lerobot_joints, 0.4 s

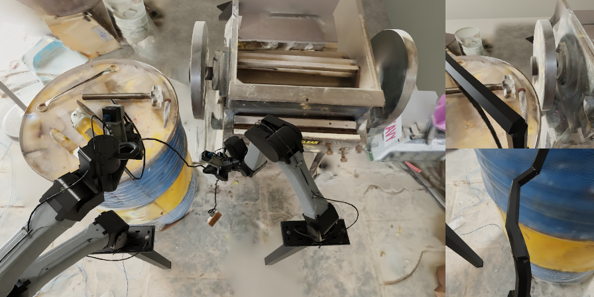R joints 38 142 53 44 -39 -29, 276 44 -101, 4 83 -55, 100 -8 -5, 5. L joints -41 33 42 -29 -34 -11, 237 228 293, 95 -9 -28, -9 -100 -1, 6. Camera -157 6 880, 48 -3 -88, -4 -100 2
{"right_j1.pos": 38.4, "right_j2.pos": 141.7, "right_j3.pos": 52.5, "right_j4.pos": 44.2, "right_j5.pos": -38.6, "right_j6.pos": -28.8, "right_grip.pos": 5, "left_j1.pos": -41.4, "left_j2.pos": 33.1, "left_j3.pos": 42.0, "left_j4.pos": -28.9, "left_j5.pos": -34.3, "left_j6.pos": -11.0, "left_grip.pos": 6}

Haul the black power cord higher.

{"right_j1.pos": 38.1, "right_j2.pos": 140.4, "right_j3.pos": 52.4, "right_j4.pos": 44.6, "right_j5.pos": -40.4, "right_j6.pos": -29.6, "right_grip.pos": 0, "left_j1.pos": -41.4, "left_j2.pos": 33.1, "left_j3.pos": 42.0, "left_j4.pos": -28.9, "left_j5.pos": -34.3, "left_j6.pos": -11.0, "left_grip.pos": 0}
